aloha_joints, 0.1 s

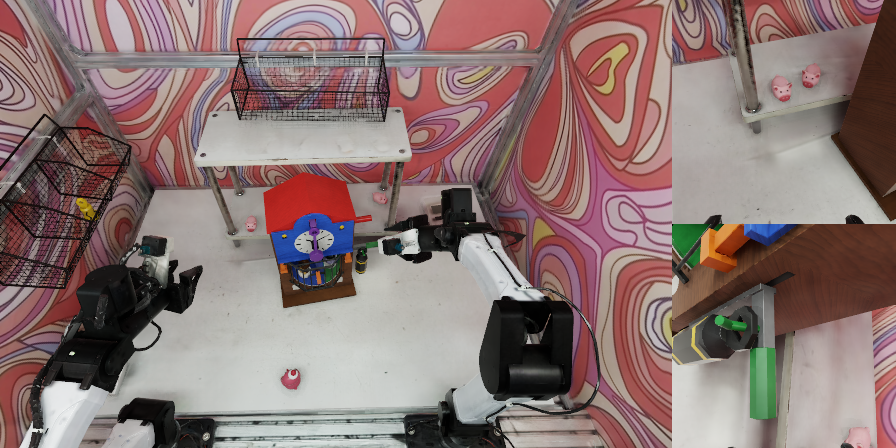R joints 0 90 67 -32 -44 -101, 382 -194 190, 43 69 -58, 73 11 67, 39. L joints -6 37 40 -27 8 4, 264 248 256, 88 -24 -42, -26 -97 0, 50. Camera -123 -58 873, 63 -1 -78, -2 -100 -1
[-0.103, 0.646, 0.692, -0.479, 0.145, 0.075, 0.58, -0.003, 1.567, 1.161, -0.562, -0.768, -1.755, 0.46]

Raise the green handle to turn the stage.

[-0.103, 0.646, 0.692, -0.479, 0.145, 0.075, 0.59, -0.087, 1.493, 1.234, -0.798, -0.824, -1.904, 0.46]
